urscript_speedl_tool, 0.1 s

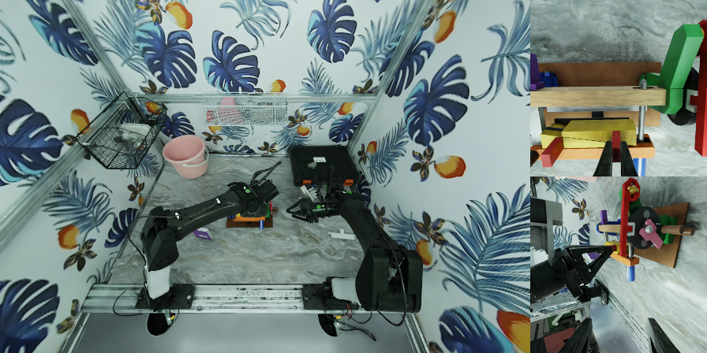R 113 630 323, -86 49 13, 50 86 5, 50. L -41 682 360, 1 93 37, 100 -2 1, 8. Camera 808, 0 78 63, 100 0 0

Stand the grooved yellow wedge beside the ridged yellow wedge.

speedl(in_tool([0.000, 0.000, 0.000, 0.00, 0.00, 0.00]), a=5) # right
rq_move(116) # right
speedl(in_tool([-0.013, 0.001, -0.001, 0.00, 0.00, 0.00]), a=5) # left
rq_move(255) # left
